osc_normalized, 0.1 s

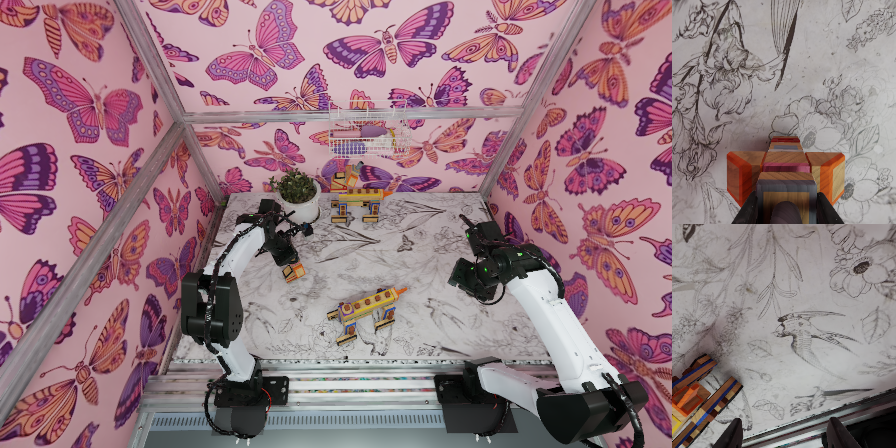R 214 -266 207, 25 5 -97, -48 -86 -17, 48. L 364 207 124, 18 -33 -93, -87 -49 0, 30. Camera -121 59 908, 62 1 -79, -1 -100 -2

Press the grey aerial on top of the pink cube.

[0.000, 0.000, 0.000, 0.000, 0.000, 0.000, -0.08, -0.007, 0.004, -0.018, 0.006, 0.013, 0.000, 1.00]
